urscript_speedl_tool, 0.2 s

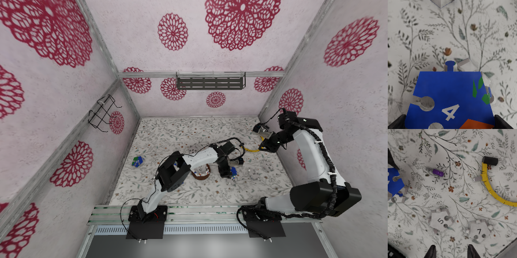R 375 566 339, -20 96 20, 71 0 71, 30. L 214 741 270, 48 86 -17, -4 -18 -98, 80. Camera 799, 0 77 64, 100 0 0

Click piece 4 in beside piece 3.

speedl(in_tool([0.000, 0.000, 0.000, 0.00, 0.00, 0.00]), a=5) # right
rq_move(172) # right
speedl(in_tool([0.055, -0.044, -0.099, 0.28, 0.32, -0.03]), a=5) # left
rq_move(148) # left
